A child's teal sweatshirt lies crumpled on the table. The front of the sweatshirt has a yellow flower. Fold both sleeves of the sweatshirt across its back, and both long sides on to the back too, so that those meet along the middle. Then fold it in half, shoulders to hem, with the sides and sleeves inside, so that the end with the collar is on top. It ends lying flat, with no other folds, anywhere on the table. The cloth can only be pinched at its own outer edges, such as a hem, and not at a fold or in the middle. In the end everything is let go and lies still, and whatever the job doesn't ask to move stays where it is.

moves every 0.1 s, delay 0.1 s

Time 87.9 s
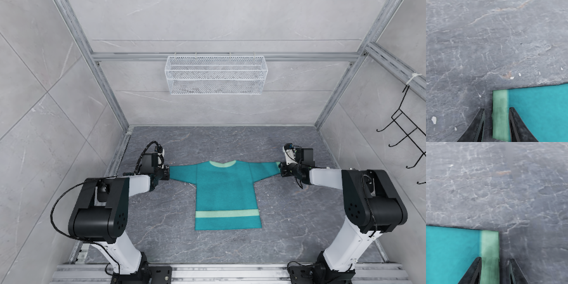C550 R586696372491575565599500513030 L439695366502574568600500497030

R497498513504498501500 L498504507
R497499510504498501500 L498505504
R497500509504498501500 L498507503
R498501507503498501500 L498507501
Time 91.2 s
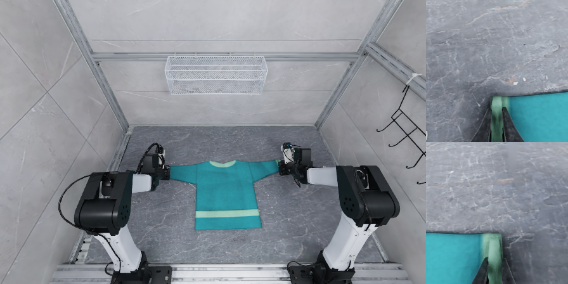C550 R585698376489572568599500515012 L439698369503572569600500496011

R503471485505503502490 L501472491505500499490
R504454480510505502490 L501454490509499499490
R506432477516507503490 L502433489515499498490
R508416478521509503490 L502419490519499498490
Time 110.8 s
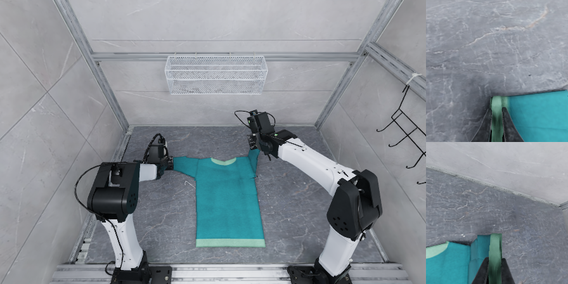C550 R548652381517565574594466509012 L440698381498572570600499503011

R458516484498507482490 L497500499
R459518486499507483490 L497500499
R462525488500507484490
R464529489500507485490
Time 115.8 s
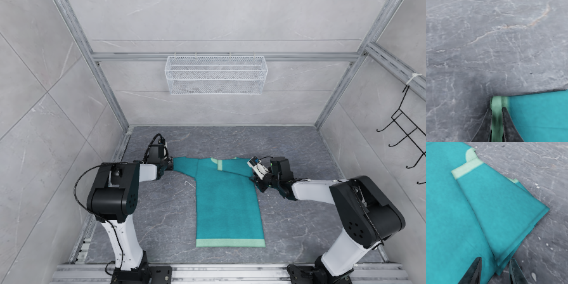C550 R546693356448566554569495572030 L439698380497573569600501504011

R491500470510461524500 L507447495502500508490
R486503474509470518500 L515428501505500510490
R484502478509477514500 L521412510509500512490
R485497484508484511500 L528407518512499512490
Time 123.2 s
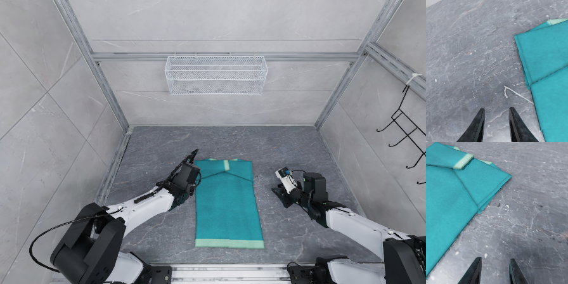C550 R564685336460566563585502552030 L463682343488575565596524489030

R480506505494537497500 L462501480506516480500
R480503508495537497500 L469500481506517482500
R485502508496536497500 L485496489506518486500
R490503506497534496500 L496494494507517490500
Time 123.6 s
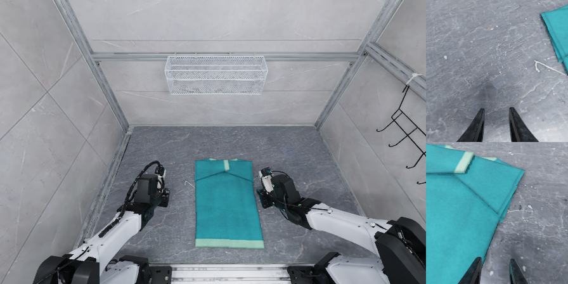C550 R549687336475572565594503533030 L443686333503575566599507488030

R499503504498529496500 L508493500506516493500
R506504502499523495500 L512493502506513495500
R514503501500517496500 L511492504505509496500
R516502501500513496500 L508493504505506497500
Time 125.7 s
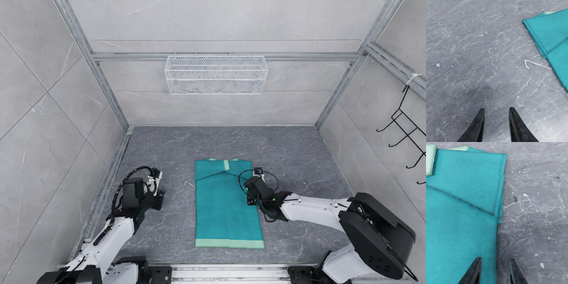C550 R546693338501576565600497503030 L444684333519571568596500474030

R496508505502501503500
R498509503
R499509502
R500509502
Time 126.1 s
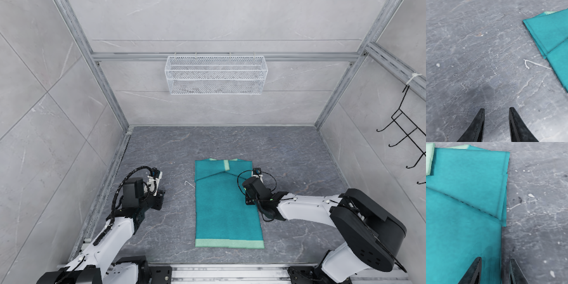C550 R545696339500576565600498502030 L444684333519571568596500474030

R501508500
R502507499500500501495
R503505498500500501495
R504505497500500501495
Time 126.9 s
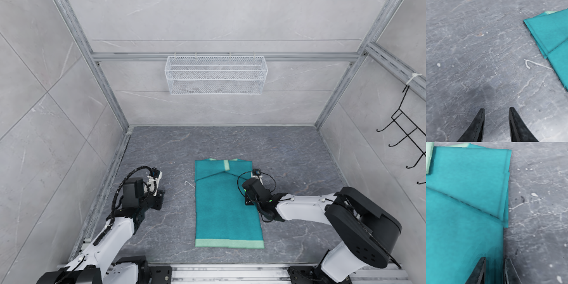C550 R544697339500575566600499502020 L444684333518571568597501474030

R500501499500499501495
R500501499499499501495
R499501499499499500495
R498501498499499500495
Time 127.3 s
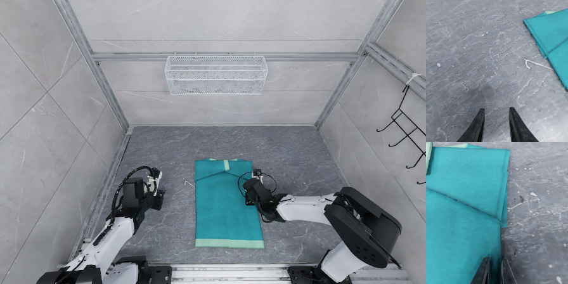C550 R545698339499575567600500501013 L444684333518571568597501474030

R498501498499499500495
R499501499499499500495
R500501499499499500495
R499501499499499500508
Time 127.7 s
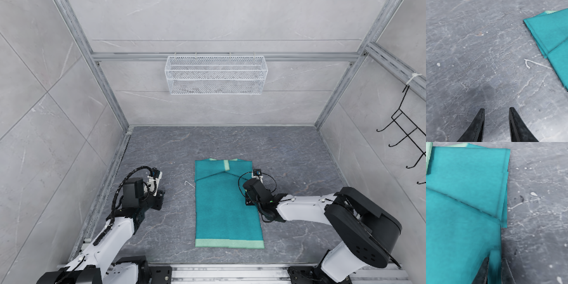C550 R545698339499575566600500502012 L444685333518571568597500474030

hold
hold
hold
R499494499499500497490
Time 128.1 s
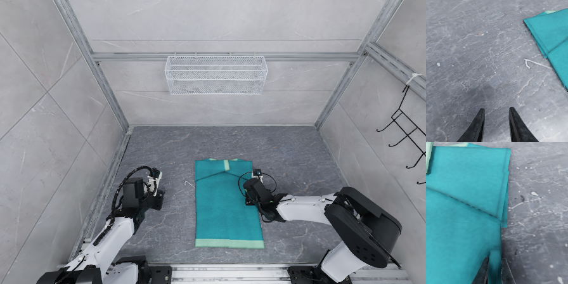C550 R545698339499575566600500502012 L444685333518571568597500474030

R499488499499500494490
R498477500500500488490
R497467500501500483490
R496458502503501480490
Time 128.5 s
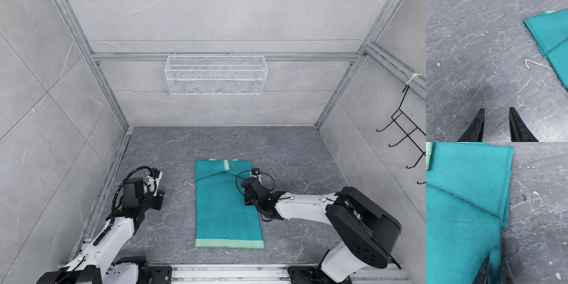C550 R543696339501577564600495503012 L444685333518571568597500474030

R498455502504502477490
R499457500504503476490
R500461499503503474490
R498468498502504473490
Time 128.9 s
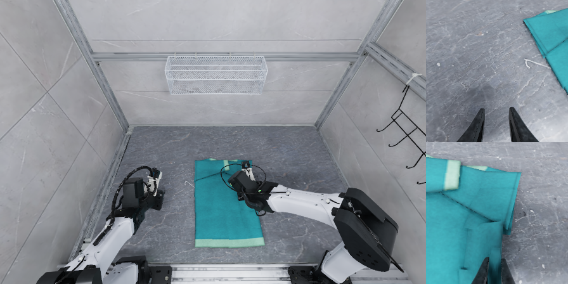C550 R536683340511575566598481506012 L444685333518571568597500474030

R497473497502505473490
R493478497503505474490
R490482497504504474490
R487487498504504475490
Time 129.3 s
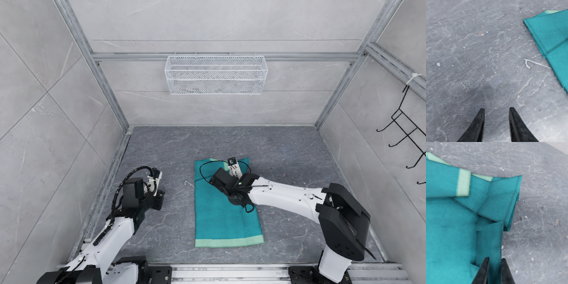C550 R529677340525572565592462507012 L444685333518571568597500474030

R485491498505504476490
R490491499506504479490
R496491499506503481490
R505488499506502485490
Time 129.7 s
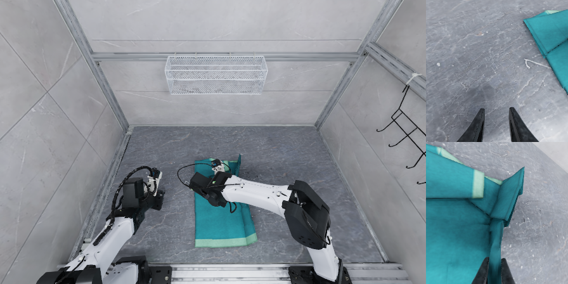C550 R519678340536568564585448507012 L444685333518571568597500474030

R509486501506502489490
R510486501506501491490
R508486503507501493490
R506487503507501494490
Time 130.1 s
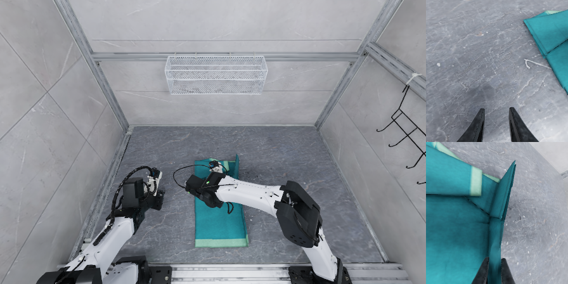C550 R519678339541566563582443506012 L444684333518571568597500474030

R505488504507500494490
R504490503506500495490
R503493503504500496490
R502495502503500497490
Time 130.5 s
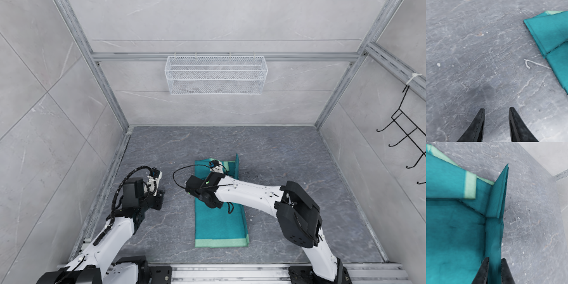C550 R520676339544562565580440503012 L444684333518571568597500474030

R501497502
hold
hold
hold
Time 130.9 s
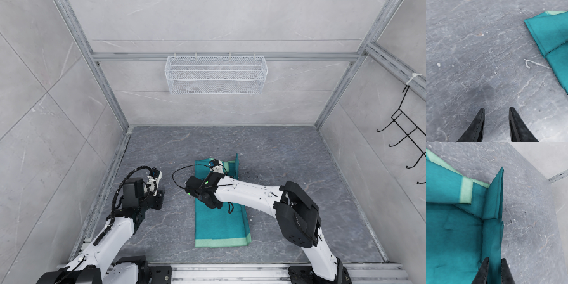C550 R521674340545559567579438502012 L444684333518571568597500474030

hold
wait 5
R496506500499500499490
R492510500499500498490
R486519499499500496490
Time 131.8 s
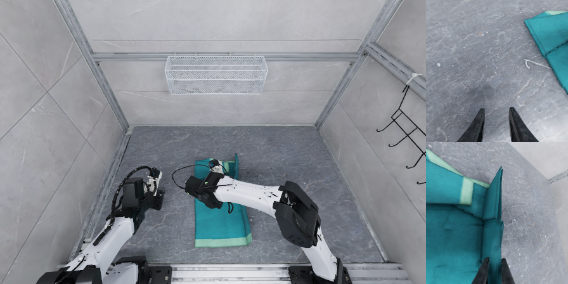C550 R520675340545559567579438502012 L444684333518571568597500474030

R483524498500500494490
R484528498500500495490
R488530499501500496490
R494524500
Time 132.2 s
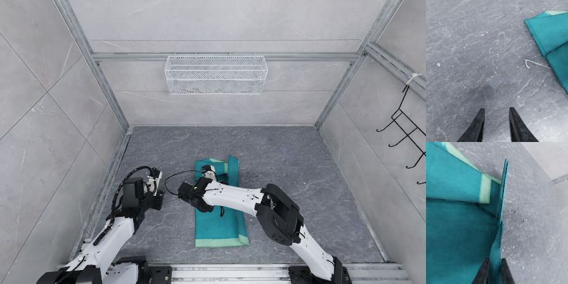C550 R514684339547558566575434503012 L444684333518571568597500474030

R496518501
R496509502
R497502502
R497499502
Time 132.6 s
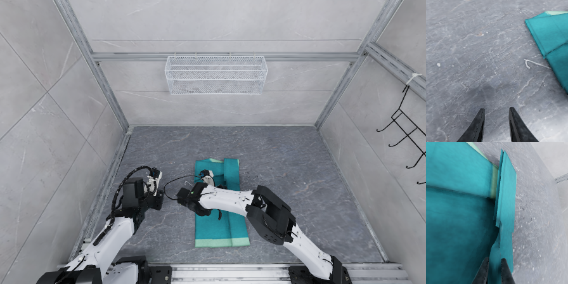C550 R513691339549557566574432503012 L444684333518571568597500474030

R498499502
R498499502
R499499501
hold
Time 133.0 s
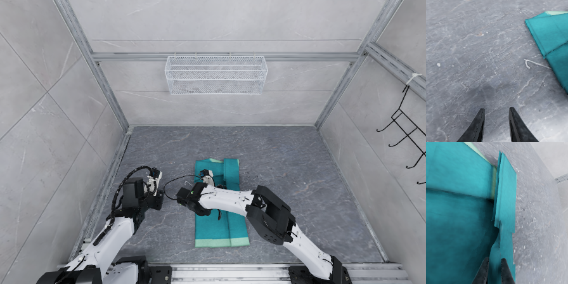C550 R513691339549557566574433503012 L444684333518571568597500474030

hold
hold
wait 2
R500500500500500500519
R500500500499500500519
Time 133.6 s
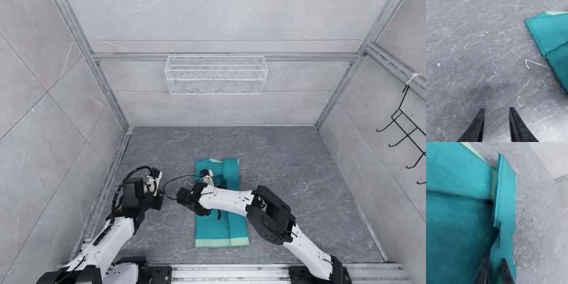C550 R512690340548556567575434502013 L444684333518571568597500474030

R500500500499500500515
hold
hold
hold
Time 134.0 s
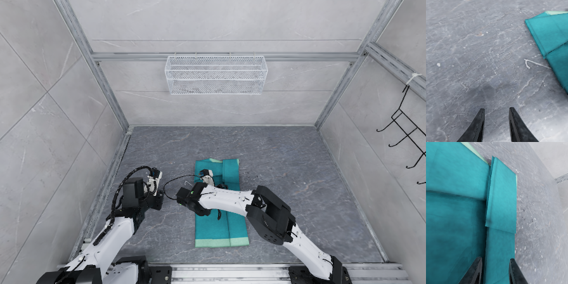C550 R512690340548556567575434502029 L444684333518571568597500474030

hold
R500500499
R498495498
R496491497
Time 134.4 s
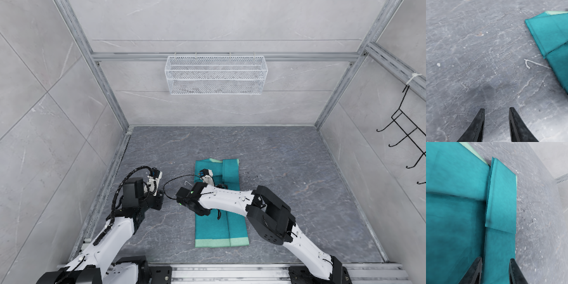C550 R512690340548557567575434502029 L444684333518571568597500474030

R496480496499499500500
R498473494
R508470499496493500500
R517464505495487503500
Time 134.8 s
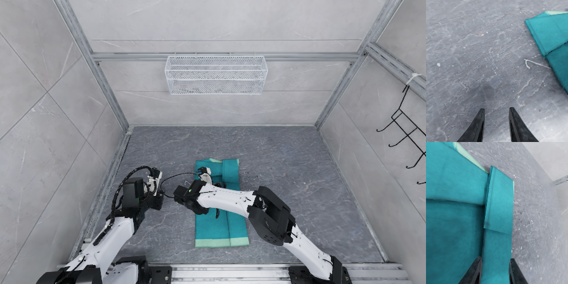C550 R510686339547557568575434503029 L444684333518571568597500474030

R531468514493478508500
R534473526492471514500
R534484535491464518500
R525492540491458520500
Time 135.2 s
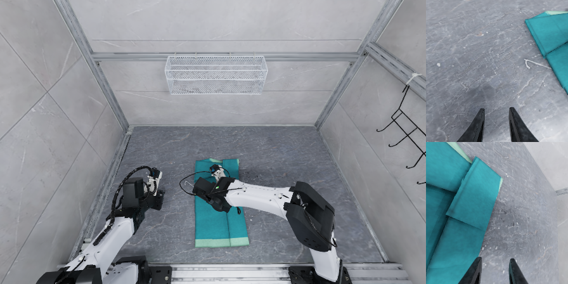C550 R527678340535564568573436523029 L444684333518571568597500474030

R516495540491452521500 L505501500500499500500
R511492540492448522500 L509501500499498500500
R509488537494445523500 L521503500499494500500
R510486533495442523500 L529504501498491500500
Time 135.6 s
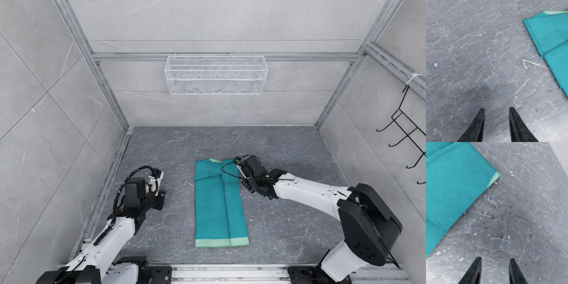C550 R545681352503579561570454555029 L446685333518571568596500474030

R511485527495441523500 L539505502498486500500
R512484524496440523500 L540504505499481501500
R513484522496441523500 L541501509500478501500
R516489515494442523500 L538498512502475501500
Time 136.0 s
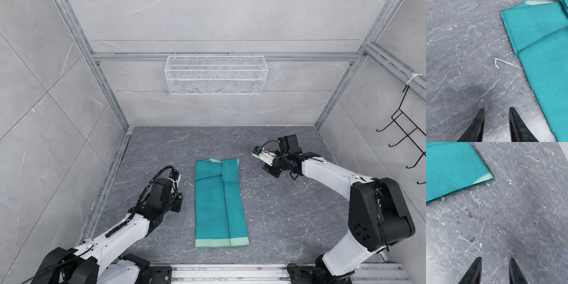C550 R560680365466582546548473584029 L464688331516576563597500475030

R515492504493448522500 L532498511503474500500
R514492496492453521500 L526500508502475500500
R505491486493463519500 L513502504501479501500
R498489481494472517500 L503503502500483502500
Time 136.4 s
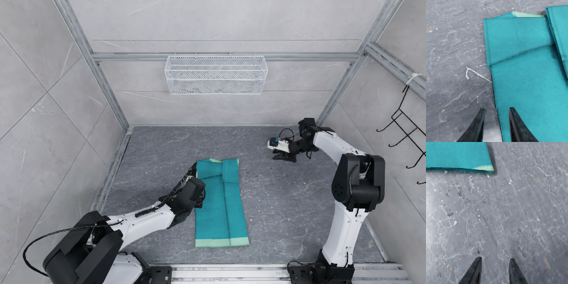C550 R572680377443580520511483598029 L480688334507576565600499490030

R490488476495482515500 L493503499500488503500
R488487480496489513500 L489503498500491504500
R489488486497494511500 L489503497500494504500
R490490492499497510500 L491503497500496504500
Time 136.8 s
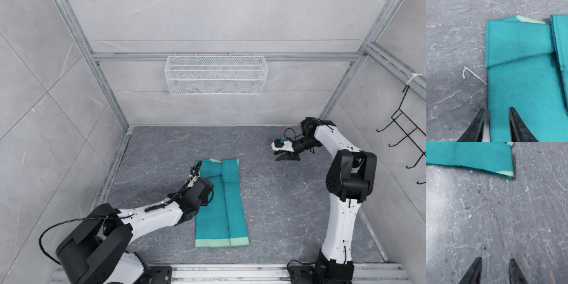C550 R573680373436577505494488599029 L482688334502576566600498500030

R491492495499499510500 L492503498500497504500
R491493496499499510500 L492502498500498505500
R492494496499500509500 L493502498500498504500
R494496497499500507500 L495502499500499503500
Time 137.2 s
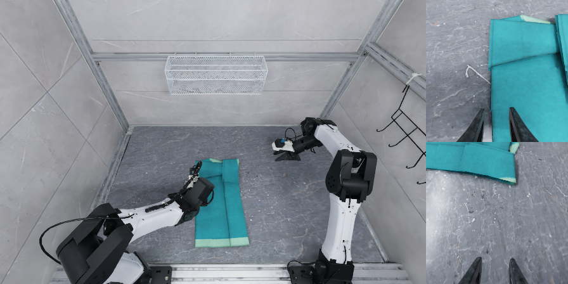C550 R571678372433574504492487599029 L480688334499575566600500502030

R496498498499501505500 L497501499
R498499499
hold
hold
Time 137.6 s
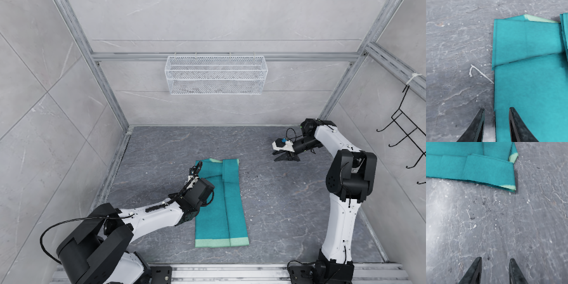C550 R570677371429571503492488599029 L479688334497575566600502503030

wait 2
L499506504
L499511509
L499516511
L500515511500502499500
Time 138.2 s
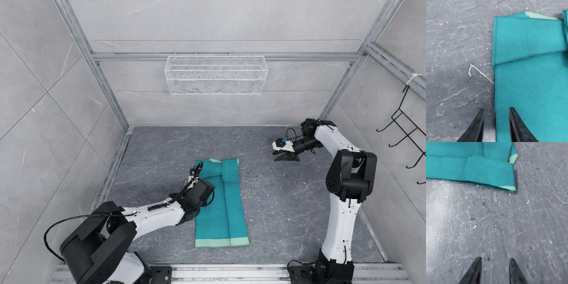C550 R570677371429570503493488599029 L479690335496576565600503503030

L502512510501502498500
L503511507501503497500
L503512505500503497500
L502512503500503497500
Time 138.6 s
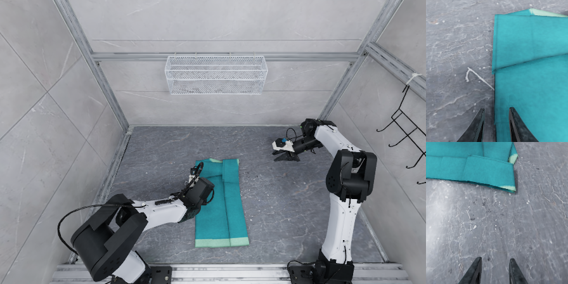C550 R570677371429570503493488599029 L479694337495575566600504503030

L502512502500502498500
L502512500500502498500
L502510500
L501507500500502498495
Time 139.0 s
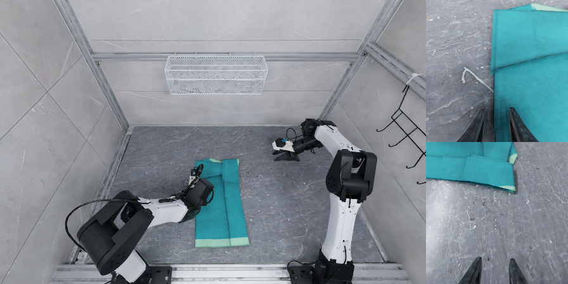C550 R570677371429570504493488599029 L479697338496575566600504503030

L501504500500502498495
L501504499499502498495
L501504499499502498495
L500504499499502498495
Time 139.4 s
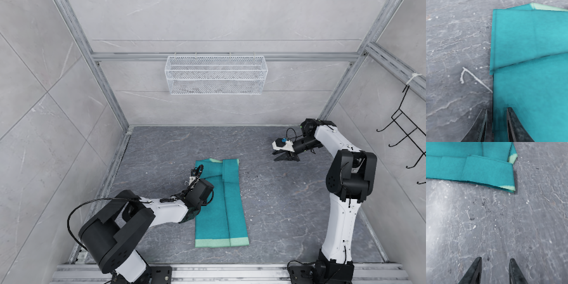C550 R570677371429570504493488599029 L479697338496575566600503502024

L500504499499501498495
L501503499499501499495
L501502499499501499495
L500502499499500500495
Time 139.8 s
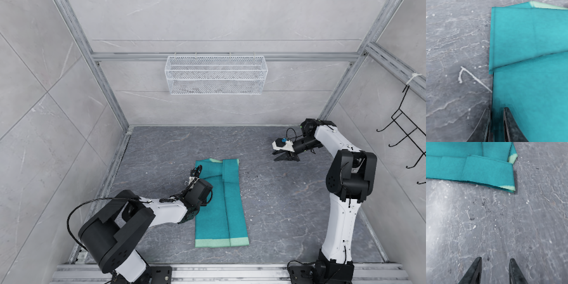C550 R570677371429570504493488599029 L479698338498575566600501501016

L499502499500500500495
L500502499500500500495
L500502498499500500495
L499502498499500501495
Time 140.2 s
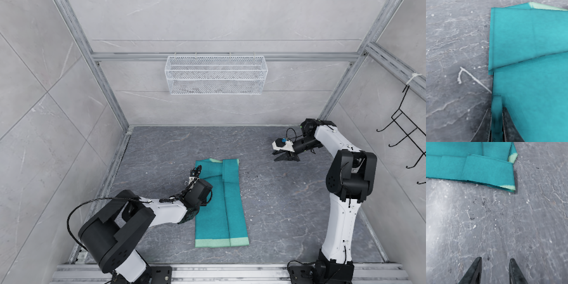C550 R570677371429571504493488599029 L480698338499575566600501501012

L499501498499500501495
L499501498499500501508
L499501498
L499501498
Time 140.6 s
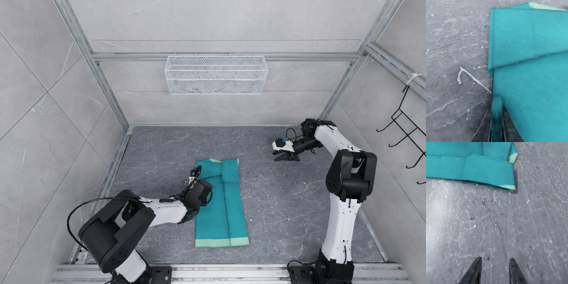C550 R570677371429571504493488599029 L480698338499575566600501501012

L499501498
L499501499
L499501499
hold
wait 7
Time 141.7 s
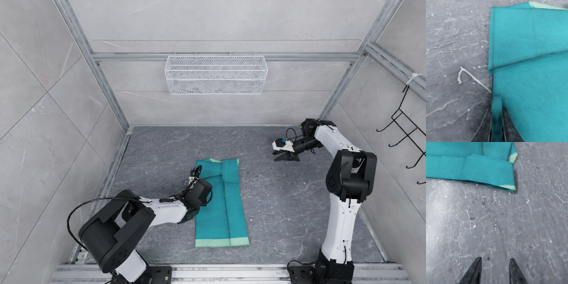C550 R570677371429571504493488599029 L479698338498575566600501501012

hold
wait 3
L499494499500500504490
L500488500500500507490
L501475500500500513490
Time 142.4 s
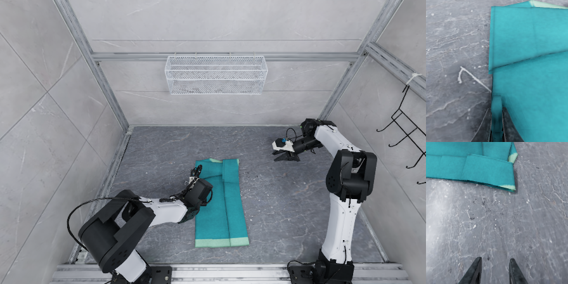C550 R570677371429571504493488599029 L479698338497576565600503501011

L504463502501500517490
L509453505503499519490
L511448507505499520490
L511452505505498521490
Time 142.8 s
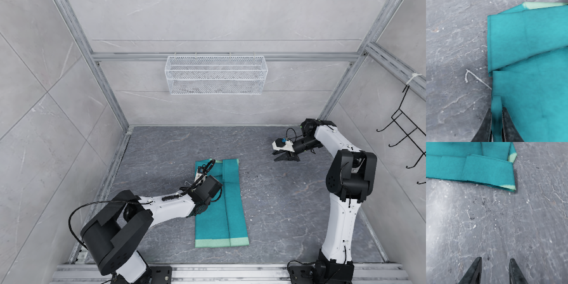C550 R570677371429571504493488599029 L482690337486577563598520498011

L511458503504497522490
L515466502504497522490
L519469502505496522490
L523476502505496520490
